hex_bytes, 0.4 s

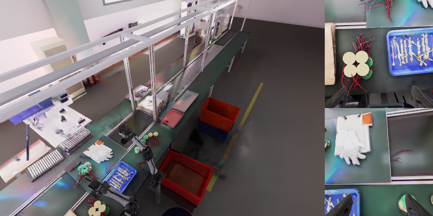R -437 1450 1029, -58 77 27, 56 14 82, 77. L -524 1395 485, -37 89 28, 57 -2 82, 93. Camera 1705, 0 68 74, 100 0 0

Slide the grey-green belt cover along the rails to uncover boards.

9638F8D278E19A284745F800800800800800800000
